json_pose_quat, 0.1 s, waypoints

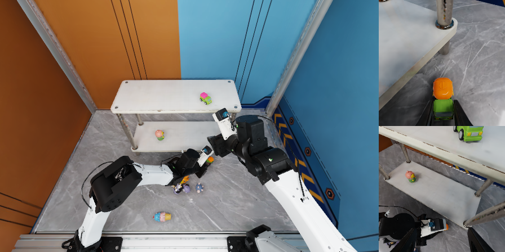R 317 -163 298, 74 39 -55, 50 -86 6, 66. L 349 -147 27, 50 -67 -55, -81 -59 -1, 27. Camera -54 -63 796, 64 0 -77, 0 -100 -1
{"right": {"position": [0.317, -0.163, 0.298], "rotation": [0.098, -0.845, -0.241, -0.467], "gripper": 0.066}, "left": {"position": [0.349, -0.147, 0.027], "rotation": [0.210, 0.784, -0.400, 0.426], "gripper": 0.027}}

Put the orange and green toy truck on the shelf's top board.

{"right": {"position": [0.316, -0.163, 0.298], "rotation": [0.097, -0.845, -0.242, -0.467]}, "left": {"position": [0.315, -0.126, 0.069], "rotation": [0.193, 0.790, -0.416, 0.407], "gripper": 0.016}}
